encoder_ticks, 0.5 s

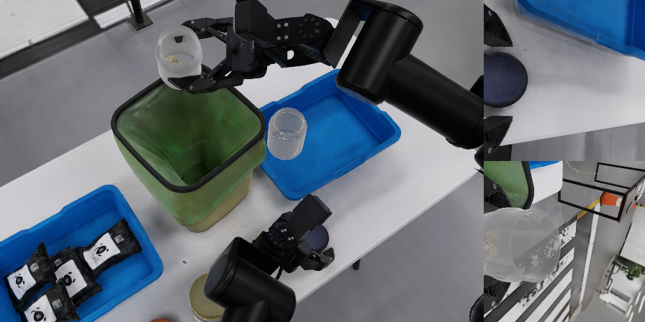R joints -51 -21 38 -94 -11 41 29, 662 29 359, 64 68 -35, 76 -52 39, 71. L joints -27 25 -60 -100 5 43 -38, 355 -90 16, 6 -67 -74, -100 -10 0, 86. Camera 168 220 953, 40 -26 -88, -55 -83 0
1465,1805,2476,976,1921,2510,2378,71,1737,2333,1370,905,2105,2534,1619,86

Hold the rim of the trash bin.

1465,1805,2476,976,1921,2510,2378,30,1742,2420,1452,723,2172,2595,1582,84
